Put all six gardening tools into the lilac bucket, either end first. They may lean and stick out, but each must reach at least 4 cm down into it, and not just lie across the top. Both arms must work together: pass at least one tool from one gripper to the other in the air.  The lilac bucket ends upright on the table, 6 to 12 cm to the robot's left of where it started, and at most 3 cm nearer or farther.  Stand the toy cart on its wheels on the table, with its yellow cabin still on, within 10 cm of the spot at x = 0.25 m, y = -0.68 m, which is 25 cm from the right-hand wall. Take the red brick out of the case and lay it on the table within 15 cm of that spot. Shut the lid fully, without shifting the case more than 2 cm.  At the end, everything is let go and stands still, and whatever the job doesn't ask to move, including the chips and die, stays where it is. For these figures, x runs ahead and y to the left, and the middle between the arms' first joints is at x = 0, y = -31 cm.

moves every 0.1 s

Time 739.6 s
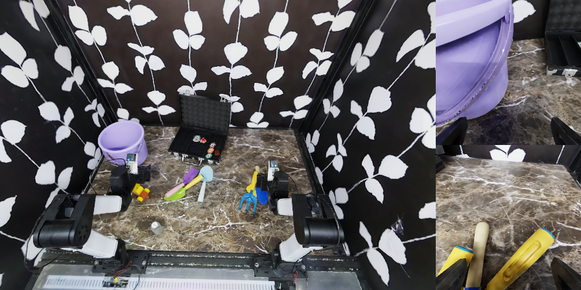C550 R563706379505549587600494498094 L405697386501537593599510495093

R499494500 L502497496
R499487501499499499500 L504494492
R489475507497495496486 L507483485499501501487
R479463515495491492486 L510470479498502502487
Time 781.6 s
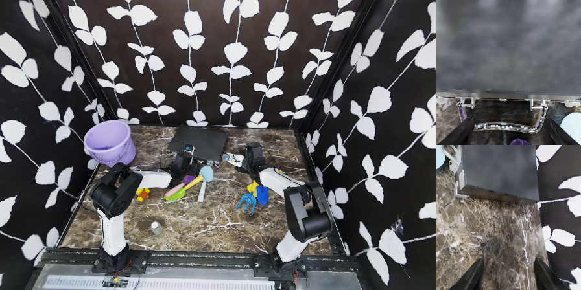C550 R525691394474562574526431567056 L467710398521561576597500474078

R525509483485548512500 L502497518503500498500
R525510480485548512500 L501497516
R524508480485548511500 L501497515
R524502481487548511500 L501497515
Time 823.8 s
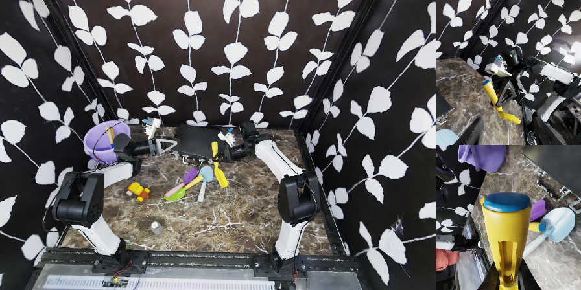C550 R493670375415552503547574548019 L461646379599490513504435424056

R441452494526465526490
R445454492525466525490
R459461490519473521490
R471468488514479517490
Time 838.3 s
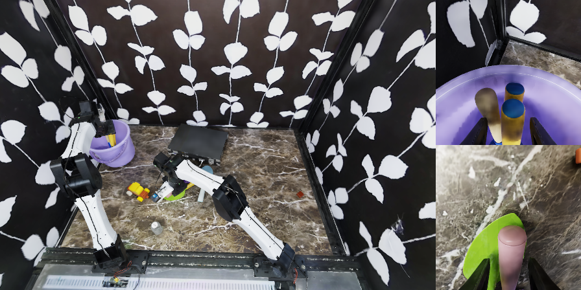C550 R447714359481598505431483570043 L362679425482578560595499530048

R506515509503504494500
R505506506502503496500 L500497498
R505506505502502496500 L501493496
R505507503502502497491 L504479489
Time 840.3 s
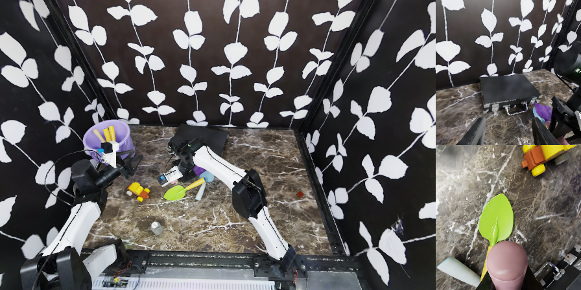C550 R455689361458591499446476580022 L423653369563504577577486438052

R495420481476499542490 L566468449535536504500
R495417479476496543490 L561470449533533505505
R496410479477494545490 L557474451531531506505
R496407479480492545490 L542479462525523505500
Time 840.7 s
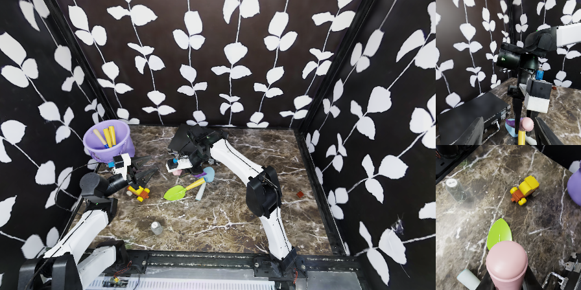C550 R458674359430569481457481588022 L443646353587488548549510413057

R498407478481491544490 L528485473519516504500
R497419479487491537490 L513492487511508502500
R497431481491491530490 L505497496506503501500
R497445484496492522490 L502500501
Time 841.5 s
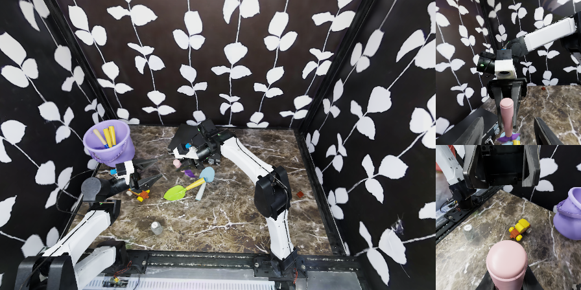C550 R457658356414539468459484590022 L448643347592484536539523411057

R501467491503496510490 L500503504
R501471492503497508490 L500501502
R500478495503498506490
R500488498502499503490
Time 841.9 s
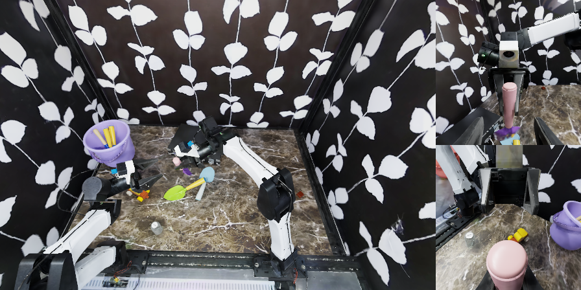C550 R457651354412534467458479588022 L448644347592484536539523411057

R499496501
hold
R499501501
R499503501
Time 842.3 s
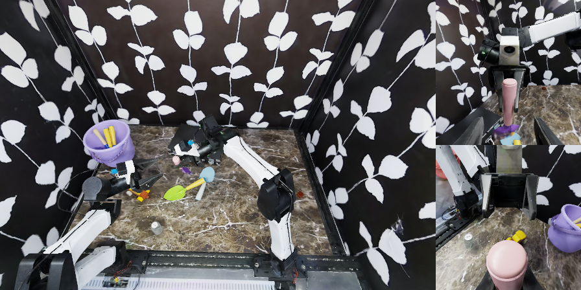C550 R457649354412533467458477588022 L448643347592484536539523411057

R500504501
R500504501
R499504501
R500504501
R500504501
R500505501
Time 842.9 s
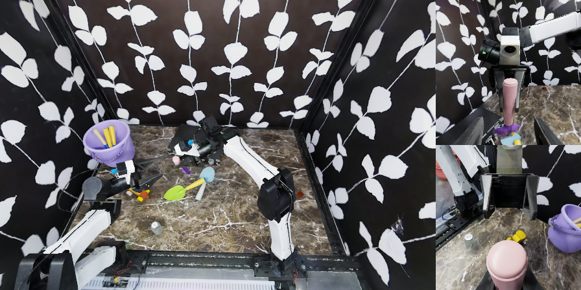C550 R457649354412533467458478588022 L448643348592484537540523411057

R499504501
R499504501
R499504501
R499504501
R499504501
R499503501
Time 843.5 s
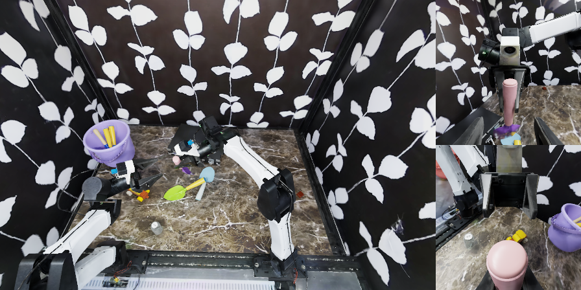C550 R457650354412533467459478588022 L448643348592484537540523411057

R499503501 L503500501
R499502500 L506499502
R500501500 L513497505501499502500
L519495508502498503500
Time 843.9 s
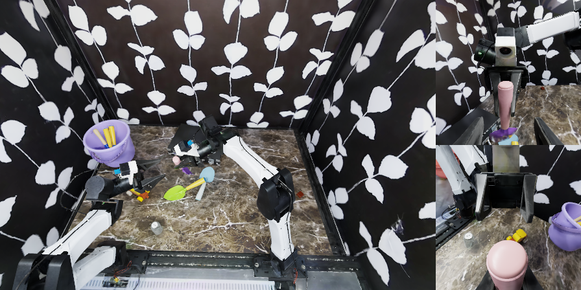C550 R457650354412534467459478588022 L451644347592485535538522410057

L523491513503497503500
L525490517503496503500
L522492520502495502500
L519495520500495502500
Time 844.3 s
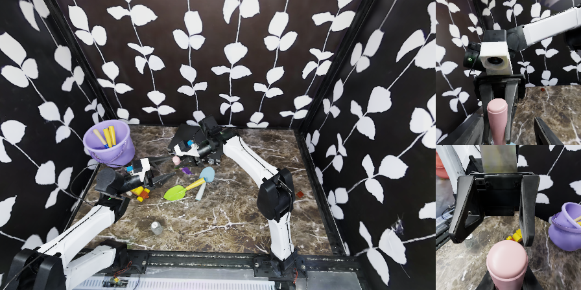C550 R457650354412534467459478588022 L460642349593486534537525411057

L512496518500496501500
L507494514501496500500
L503493510502497500500
L502492506
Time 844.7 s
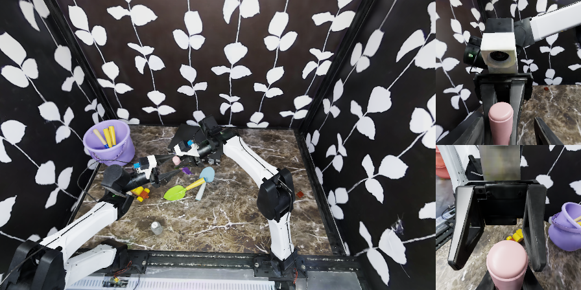C550 R457650354412534467459478588022 L463643352592488537539524411057

L501491504
L501492503
L501492503
L501491503502501500485
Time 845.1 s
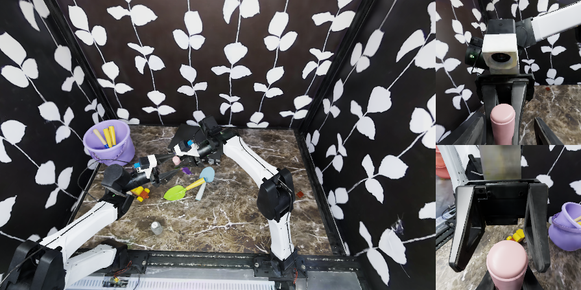C550 R457650354412534467459478588022 L463642353592487538540525412053

L500493502502501500485
L500497501501501500492
hold
hold
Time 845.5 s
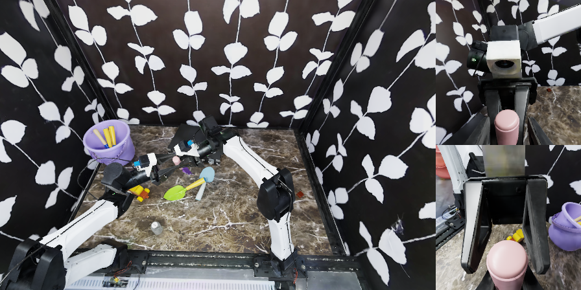C550 R457650354412534467459478588022 L463641353592487538540526412042

hold
L500499499501500500487
L500499499500500500487
L500499499500500500493
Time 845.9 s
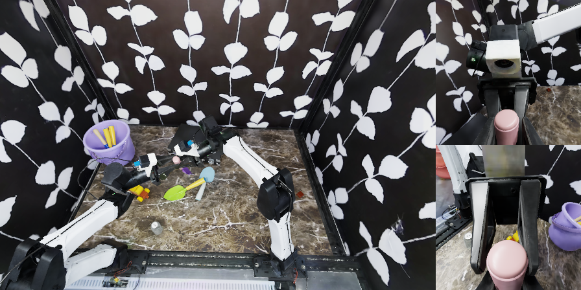C550 R457650354412534467459478588022 L463641353592487538540526412030

hold
hold
hold
L500499499500500500470
L500499500500500500470
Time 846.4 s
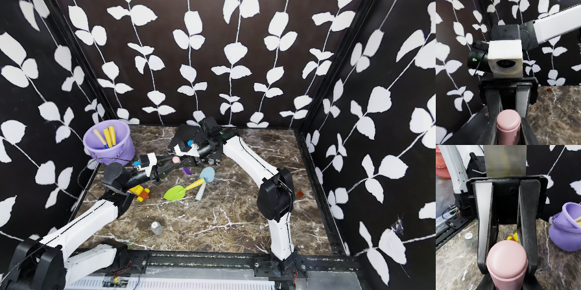C550 R457650354412534467458478588022 L463641353591487538540526412025

L500500499500501500476
L500500499500501500476
L501500499500501500476
L501500498
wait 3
R500500500500500501535
R500500500500500501535
R500500500500500500528
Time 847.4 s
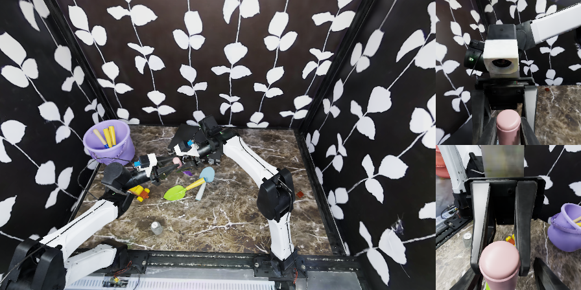C550 R457650354412533467458477588055 L464641353592487536539526411025

L499499502
L498498503
L498498503
L499498502
L500500501
L500501500500499500490
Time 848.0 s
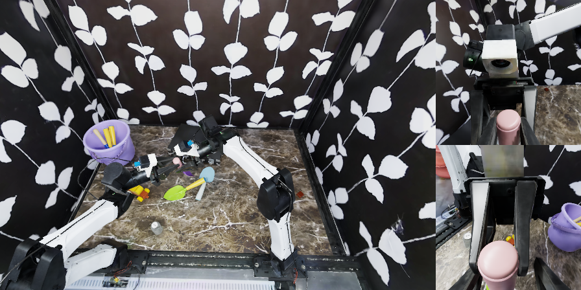C550 R457650354412534467458477588056 L464642352592487536538526411025

R505498502 L493502501497499500490
R510496504 L486504501494498501490
R515498508499502496500 L467502508488492500490
R517499512500503493500 L451500515484486500490
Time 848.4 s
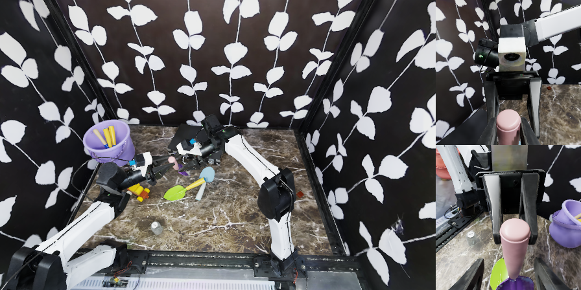C550 R460649355412535467459480589056 L457641354590489542544523413025

R498519508498509483500 L438490529481477499490
R479542505495514474500 L434482539480472498490
R458564500493521468500 L433478545480469497490
R445574499493527466500 L430481548479467497490
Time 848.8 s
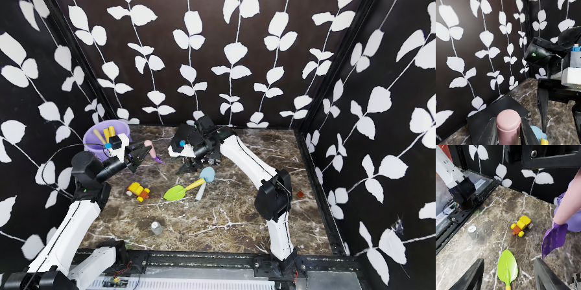C550 R457654354416548473464490593056 L438631364576493564565515425025

R440578505495535470506 L427486550478465497490
R440576513498541474506 L424491551478463497490
R440573518500546482505 L421495550478462497490
R439568521502550489500 L419497548479461498490
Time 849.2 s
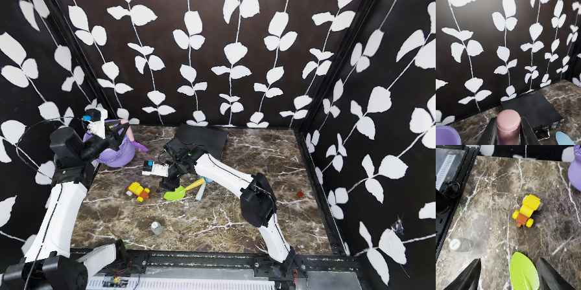C550 R436679348431572493494505600063 L413620383544506589589502455025

R441562521504550496500 L417501547479461499490
R442555522505550502500 L416503544479461499490
R454539524506542505500 L416508541479461499490
R466525524506534507500 L416511539478460499490
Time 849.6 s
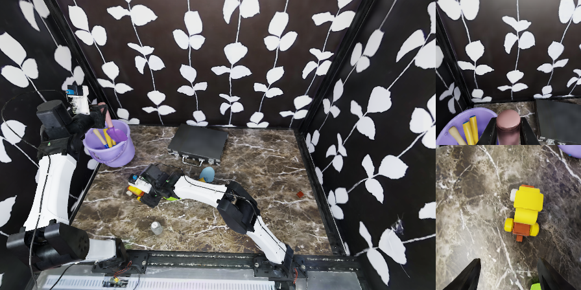C550 R421699346438577518531503595063 L390615399509521597600498492025

R479506525506524507500 L421517538478462499490
R485492525507516508500 L425521537478464498490
R488487521507510507500 L438535533478472496490
R489489517506507506500 L450545529479479495490
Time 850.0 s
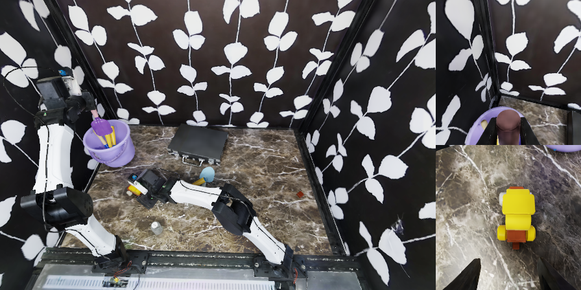C550 R419701348439575526543503590063 L372615412482534592598500519025

R491492514506505505500 L468559520479487494490
R491492513506504504500 L482564515481494493490
R492495510505503503500 L490565510482497493490
R495499507503502502500 L492562509483498493490
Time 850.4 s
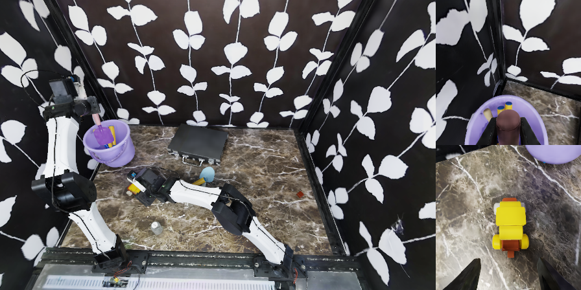C550 R417699351438571532546501589063 L366633419477554581596500527025

R498502503 L492559510485498494490
R500504500 L491557511486498494490
R501504499 L491551511488498495490
R502503499 L491547510490498496490
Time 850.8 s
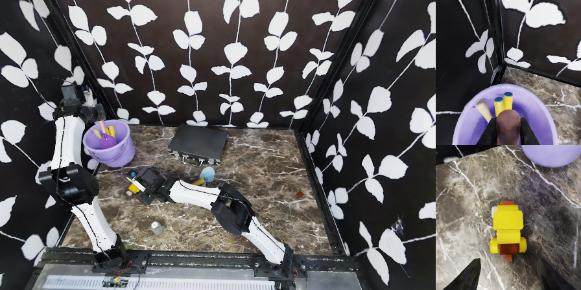C550 R416699352437570534547500588063 L365649422480565573596499527025

R502503499 L492544510491498496490
R501503498 L492544509491498496490
R501503498 L491547509490498496490
R502503498 L491549509490498496490
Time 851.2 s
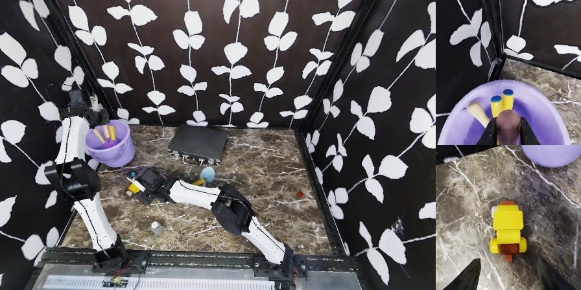C550 R416699352437570534547500588063 L364658424481570568596499528025

R502503499 L492546508490498496490
R502503498 L492544507491498497490
R501502498 L492534506493498497490
L493527505495498498490
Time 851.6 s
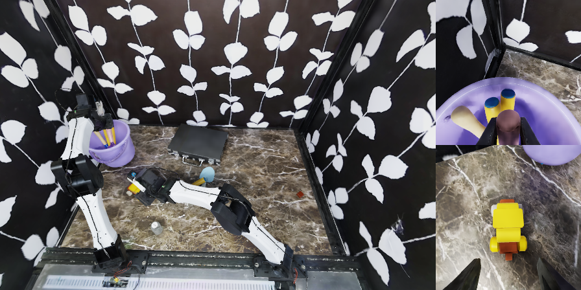C550 R417699352438571533547500588063 L363670427483576562596499528025

L494518503497498499490
L494514500497498499490
L494512500498498499490
L494512500498498499490
L494512500498498499490
L494512500498498499490
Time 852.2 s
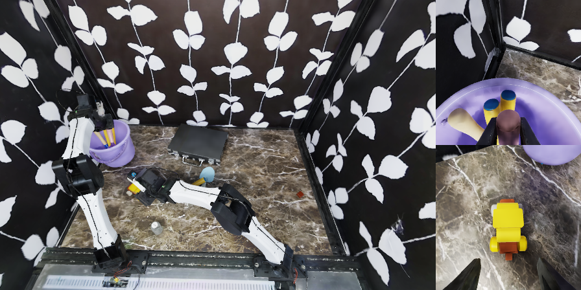C550 R417699352438571533547500588063 L363671428483577562596499528025

L495512500498498499490
L496510500
L497507500
L498503500
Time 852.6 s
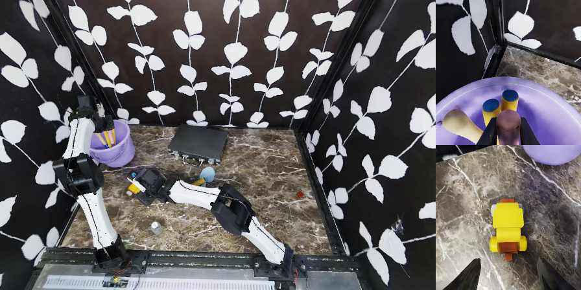C550 R417699352438571533547500588063 L362674428483578561595498530025

L498501500
hold
hold
R498502501 L499500500499500501524
R496504502 L498500500499500501524
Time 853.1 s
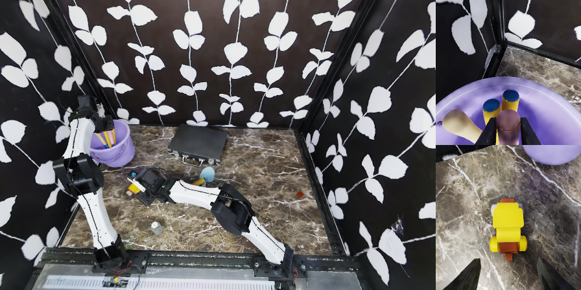C550 R417699352438571533547500588063 L362674428483578560595498530027

R489510506500499501500 L499500500500500501521
R482515509501498501500 L502499499
R475519511501497502505 L505495498
R473518513501497503505 L506491496
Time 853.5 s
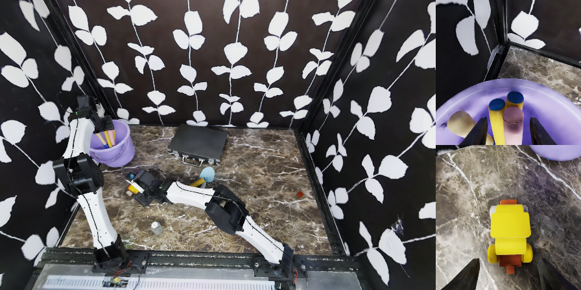C550 R412706354438571532546500589067 L360674428482578560595499531048

R474515513502497503500 L508479490502501500500
R476513513502498503500 L510467485504501500500
R479512512 L514455473505501500500
R482512511 L518442463507501501500
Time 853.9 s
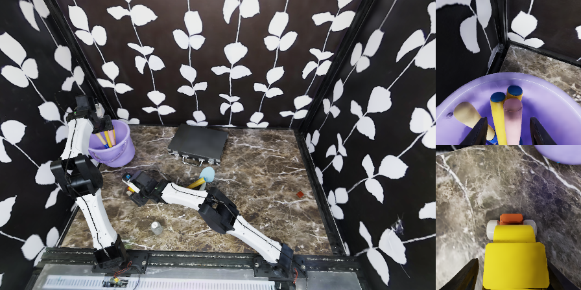C550 R404712357435569532545501589068 L362670424481578560595499531048

R487509509 L521445455508501501500
R492507506 L522454452507501501500
R497503504500499499495 L518469462505501500500
R499501503500499499495 L513479475505501500500
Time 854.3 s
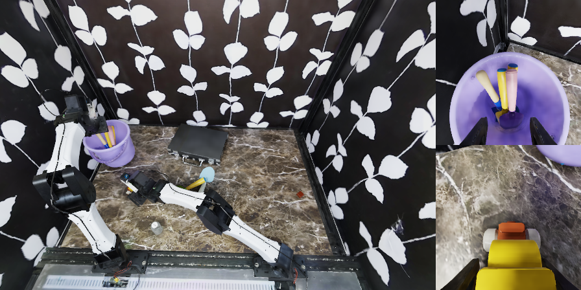C550 R402714359435569532545501589065 L366658410480575564595499531048

R500501502500499499485 L508488489504501500500
R499502502500499499487 L507493494
R499502502500499500493 L505490498503501499500
R499503502 L505489498504501500500
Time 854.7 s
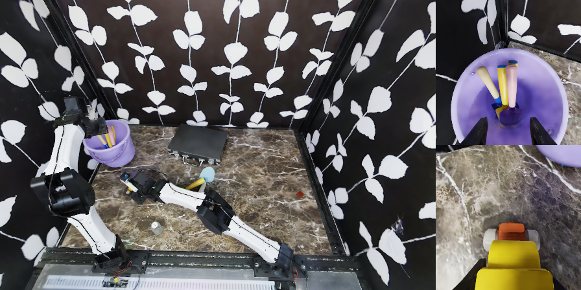C550 R402713359435569532545501589051 L367659408480575563595499531048

R500502502 L505489498504501500500
R500502502 L505489498504501500500
R501502502500500499485 L505488498503501500500
R501502502500500499485 L504490499
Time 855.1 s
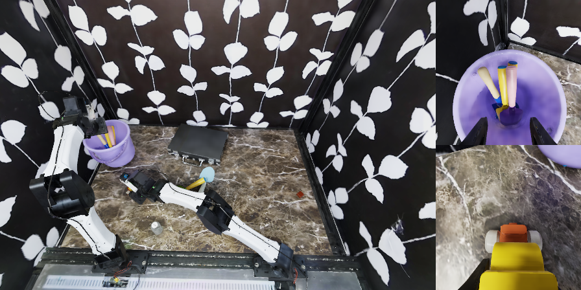C550 R401714359435569531544501590040 L367657408480574565595499531048

R502502502500501499492 L503494500
R501502500 L503498501
R501502499 L502500501
R501502499
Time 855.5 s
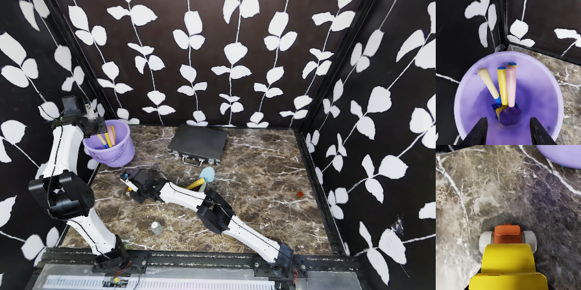C550 R401714359435569531544501590037 L367656407480573565595499530048

R501502499500501500464
R501502499500501500464
R501502499500500500469
R501502498500500499469
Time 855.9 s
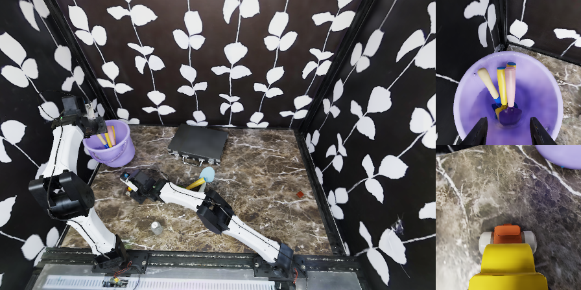C550 R401714360434569532544501590032 L367656408481573566595498530048

R502502499500500499469
R503499498
R504496499
R508486497
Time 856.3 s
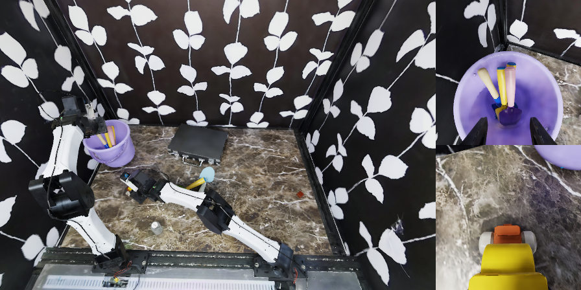C550 R401714360434568532544501590032 L367656408481573566595498530048

R511476495
R516464492
R518452491
R514448493
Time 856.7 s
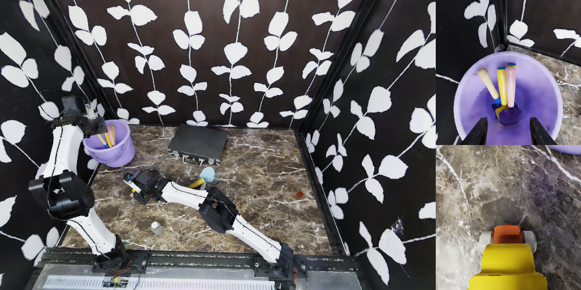C550 R408713357440574530545500589032 L367656408481573566595498530048

R507445497502500505490
R497446501504500508490
R493451502504500509490
R492454503504499510490
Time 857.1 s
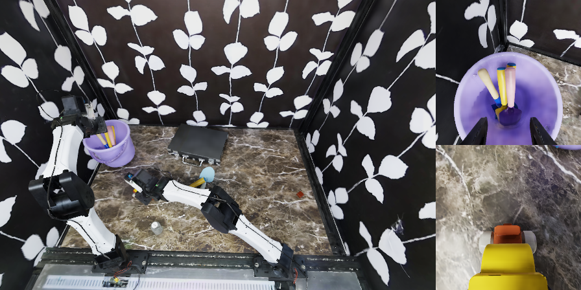C550 R411711355442576530545500589032 L367655408481573566595498530048

R492455503504499510490
R490454503504499510490
R487449503504499511490
R487450504504499511490
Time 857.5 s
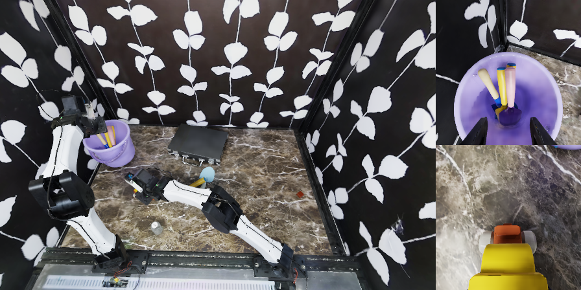C550 R412710355442576530545500589032 L367655408481573566595498530048

R489459504504499510490
R492475503503500507490
R495494501
R498508499
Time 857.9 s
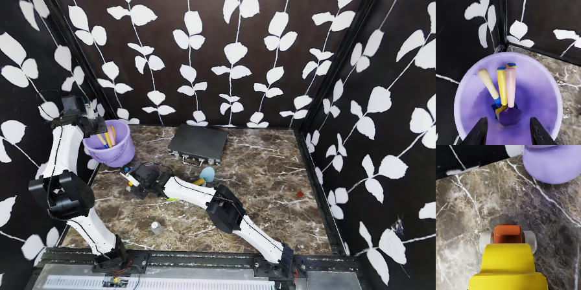C550 R408696357435568533545500589032 L367655408481573566595498530048

R501513499
R501513500
R501513500
R501513499
R501513499
R501513499
R501513499498500497490
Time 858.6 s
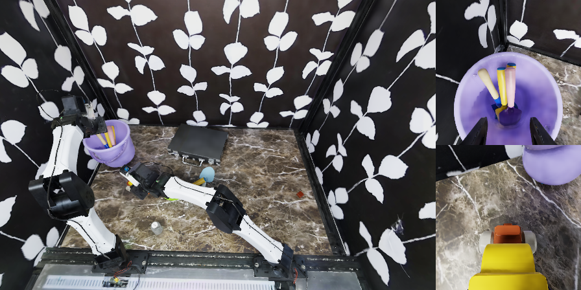C550 R408696357434567533545500589032 L367655408481573566595498530048

R502513499498500497490
R502510499
R501503499
R501497499
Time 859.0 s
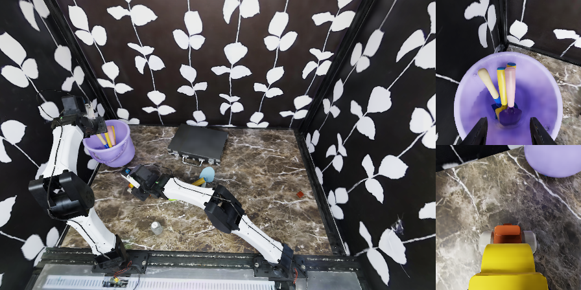C550 R409700357436570532545500589032 L367656408481573566595498530048

R500496500
R500495501
R499495501
R499495501
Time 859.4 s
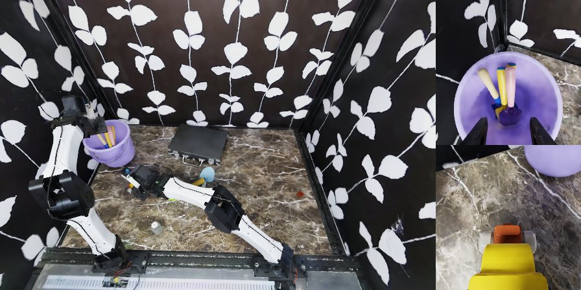C550 R409700356436570532545500589032 L367656408481573566595498530048

R499497500
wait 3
R504493501501500502490 L508504498498503500500
R509487502502501503490 L515507495496506500500
R526476502502502503490 L536517488491514502500
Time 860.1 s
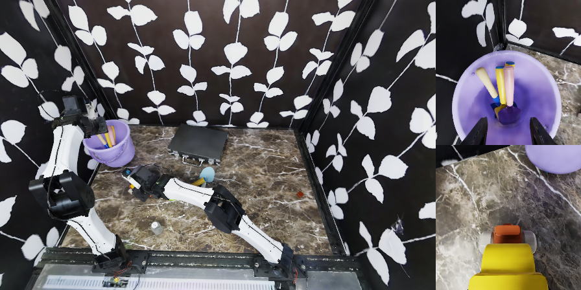C550 R409701356437570532545500589032 L368656407481573565596499529048

R542458503503503505490 L555525481487522503500
R559441508504506508490 L572533473483528504500
R567432513506508510490 L577530469482532504500
R573443513506509510490 L577529467481533505500
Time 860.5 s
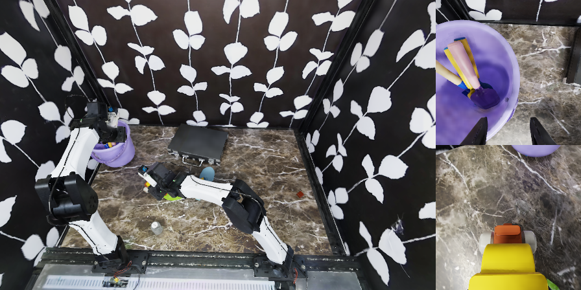C550 R431693356440572535550501586032 L392666401496584555600505500048

R577460510505509507490 L575531466481533505500
R581479506503510504490 L575535463479533505500
R582488505502510502490 L574537462478533505500
R582491505502511502490 L573537462478533505500
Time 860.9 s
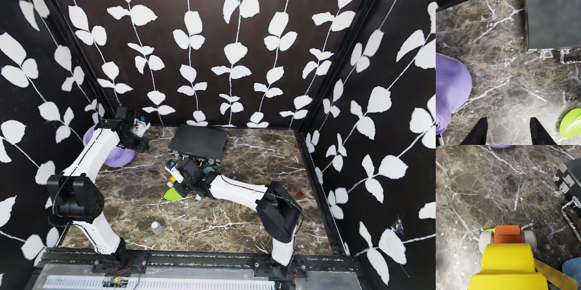C550 R459688357444571542560501580032 L417674392508592539593507464048

R582490505503512502490 L572543463477533505500
R582491504503513502490 L571546463475533506500
R582494504503514502490 L570544465476532506500
R582497504502516501490 L570538466477532505500
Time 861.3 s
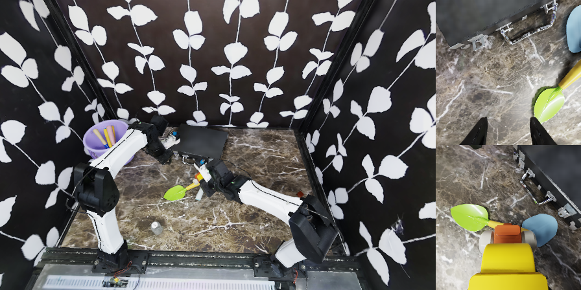C550 R487687359451571551573501568032 L443687383511598514574502433048

R583501503502517501490 L569536464477532505500
R583504501501518500490 L565535464477531505500
R583508499501519500490 L560535463477529506500
R582511498500520499490 L542528467480523505500
